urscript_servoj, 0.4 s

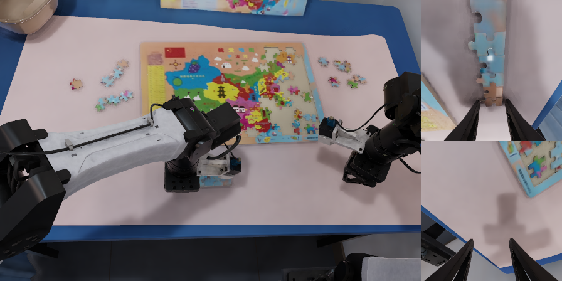R joints -14 85 56 -61 0 -69, 234 -397 71, 0 0 -100, 82 -58 0, 60. L joints -58 131 104 -63 0 32, 231 -30 13, -1 1 -100, -100 1 1, 43. Camera 15 0 700, 41 -13 -90, -5 -99 12
servoj([-0.2427, 1.4896, 0.9744, -1.0599, 0.0045, -1.2025]) # right
rq_move(94) # right
servoj([-1.0053, 2.2945, 1.8113, -1.1050, 0.0038, 0.5641]) # left
rq_move(139) # left

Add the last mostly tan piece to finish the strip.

servoj([-1.0042, 2.2734, 1.8690, -1.1721, 0.0020, 0.5653]) # left
rq_move(112) # left
